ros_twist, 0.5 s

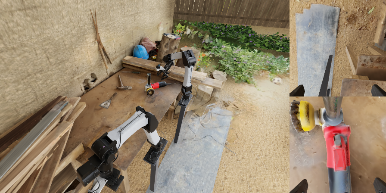R 321 -384 134, 36 48 -80, 80 -59 1, 93. L 68 678 208, -1 13 -99, 100 10 0, 92. Camera -208 813 929, 40 -66 -63, -86 -51 0

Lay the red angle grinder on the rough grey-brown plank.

right_twist: {linear: {x: 0.001, y: -0.001, z: 0.000}, angular: {x: -0.01, y: 0.00, z: 0.01}}
right_gripper: {position: 0.094}
left_twist: {linear: {x: 0.000, y: 0.000, z: 0.000}, angular: {x: 0.00, y: 0.00, z: 0.00}}
left_gripper: {position: 0.093}
